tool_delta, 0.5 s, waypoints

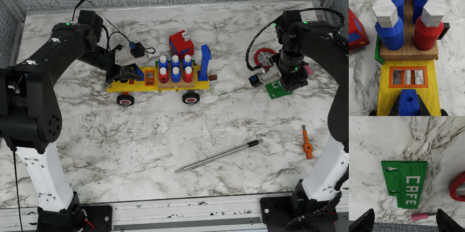R 340 731 423, 25 96 9, -28 -1 96, 77. L -120 698 424, 70 71 2, 3 -1 -100, 18. Camera 790, -1 93 38, 100 1 0

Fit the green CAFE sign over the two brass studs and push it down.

R495496525503501500501 L500500500500500500482
